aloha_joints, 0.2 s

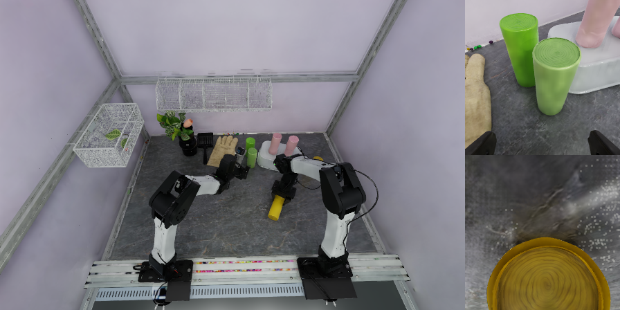R joints 18 114 73 -61 -13 45, 279 -176 24, -25 16 -96, -48 -88 -2, 43. L joints -35 115 63 27 -1 -1, 451 -7 100, 74 -50 -44, -56 -83 0, 78. Camera -118 53 870, 63 -1 -78, -2 -100 0
[-0.613, 2.011, 1.097, 0.466, -0.009, -0.015, 0.85, 0.306, 1.989, 1.277, -1.056, -0.220, 0.791, 0.47]

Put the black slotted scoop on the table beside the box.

[-0.524, 1.902, 1.188, 0.043, -0.139, -0.130, 0.57, 0.313, 1.957, 1.328, -1.197, -0.221, 0.791, 0.00]
